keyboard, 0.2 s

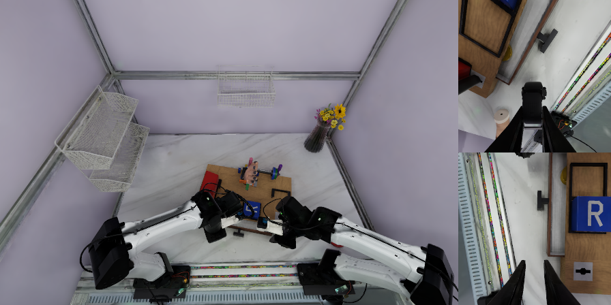R 174 786 236, -44 90 6, 17 2 98, 25. L -45 772 251, 2 100 9, 37 7 -93, 26. Camera 883, 1 77 63, 100 -1 0

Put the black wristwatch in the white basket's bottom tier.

R> a25 f12 w5 k1 l1 x1 L> a18 r13 w10 i3 q5 j1 x5
